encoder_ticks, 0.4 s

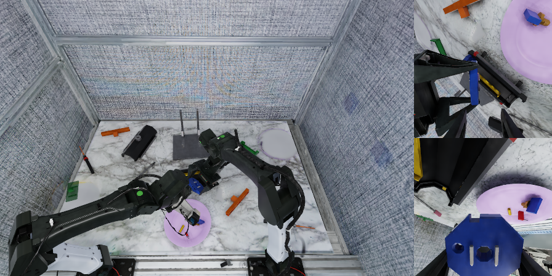R joints 33 110 93 -69 -35 81, 266 -17 140, -25 52 -82, -74 -64 -18, 75. L joints -59 78 63 -40 -14 88, 216 21 180, 51 -36 -78, -44 67 -60, 38. Camera -126 -51 887, 65 -1 -76, -1 -100 1
2428,3299,3110,1267,1650,2964,75,1372,2936,2770,1593,1885,3045,38

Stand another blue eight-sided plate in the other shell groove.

2442,3305,3113,1276,1624,2960,34,1374,2937,2765,1613,1870,3047,38
